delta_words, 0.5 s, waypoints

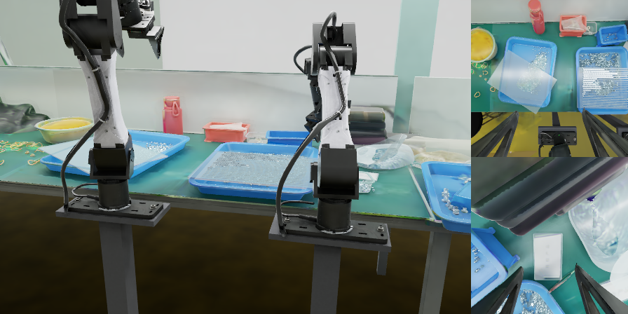R 279 364 1297, 24 94 23, 70 0 -71, 74. L -243 94 1163, 10 88 46, 97 1 -23, 92. Camera 418, 0 30 95, 100 0 0

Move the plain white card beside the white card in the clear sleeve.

R right 5 down 44 tipaway 3 tipright 3 open 1 L right 0 tipaway 0
